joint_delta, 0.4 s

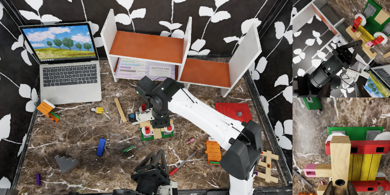R joints 44 118 109 -78 -2 -52, 288 -14 136, 1 7 -100, 99 10 2, 18. L joints -92 76 55 -30 -63 81, 140 -1 238, 88 -32 -36, -5 69 -73, 37. Camera 22 40 818, 49 -2 -87, -3 -100 1

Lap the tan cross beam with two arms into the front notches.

R500509487496520493484 L500500500500500500501
